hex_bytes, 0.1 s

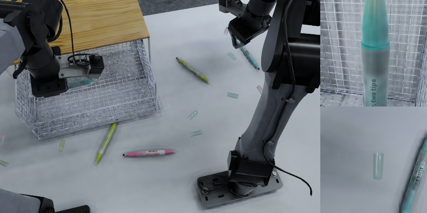R 233 597 562, -2 98 18, 80 -9 59, 43. L -238 535 357, -8 98 17, 25 19 -95, 12. Camera 703, 0 87 50, 100 0 0

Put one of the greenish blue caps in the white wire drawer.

80B81E8158107F181F86780582580D7EB7FC800FFB
